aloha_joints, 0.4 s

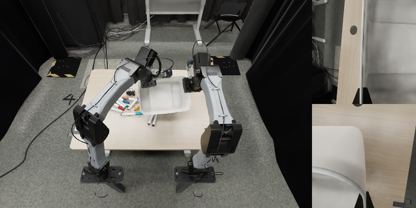R joints 2 90 93 -68 -6 -6, 364 -201 236, 43 12 -90, 17 -98 -5, 3. L joints -33 105 113 -61 -4 55, 395 -16 269, 53 -27 -80, -84 -13 -52, 3. Camera -172 -25 902, 55 -1 -83, 0 -100 1
[-0.583, 1.832, 1.964, -1.070, -0.071, 0.954, 0.03, 0.034, 1.570, 1.624, -1.180, -0.103, -0.098, 0.03]

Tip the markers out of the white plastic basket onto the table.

[-0.699, 1.966, 2.083, -1.231, -0.040, 0.736, 0.00, -0.120, 1.641, 1.690, -1.407, -0.147, -0.302, 0.00]
